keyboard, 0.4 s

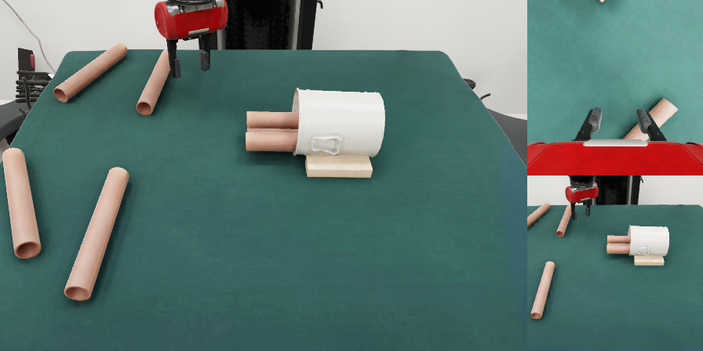R -101 342 621, -2 99 -10, -77 -8 -63, 41. Camera 404, 2 68 73, 100 -3 0

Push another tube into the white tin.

> a49 f5 w80 i4 e33 l2
